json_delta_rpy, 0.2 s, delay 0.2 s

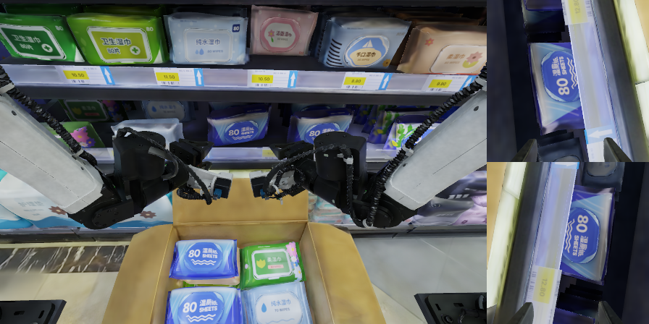R 313 -82 72, 81 50 -31, 26 15 95, 50. L 320 77 75, 80 -54 -27, -21 17 -96, 51. Camera -73 2 431, 72 -2 -70, -2 -100 1

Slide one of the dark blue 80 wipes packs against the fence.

{"right": {"position": {"x": -0.8, "y": 1.1, "z": -1.0}, "rotation": {"roll": -0.1, "pitch": 0.0, "yaw": 0.3}}, "left": {"position": {"x": -1.3, "y": -1.6, "z": 0.4}, "grip": 0.53}}
